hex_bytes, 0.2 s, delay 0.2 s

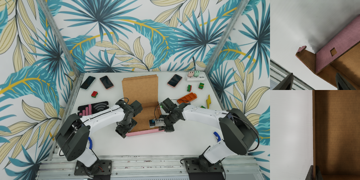R 145 811 331, -39 92 -6, -14 1 99, 2. L -60 779 304, -1 100 -3, 64 3 77, 69. Camera 859, -1 78 62, 100 2 0

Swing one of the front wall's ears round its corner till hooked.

800800800800800800FFF7FE7FD8018008008003E9
